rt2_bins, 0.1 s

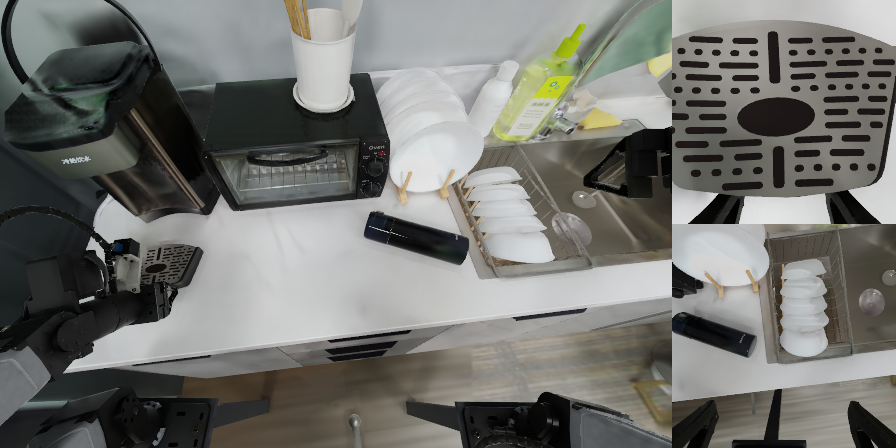R 272 -355 310, 47 0 -88, -1 -100 -1, 93. L 217 359 24, 51 6 -86, 14 -99 1, 58. Camera 54 -5 563, 52 1 -85, 1 -100 -1

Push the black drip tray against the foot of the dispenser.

0 128 128 128 128 128 128 0 137 129 128 128 122 129 96
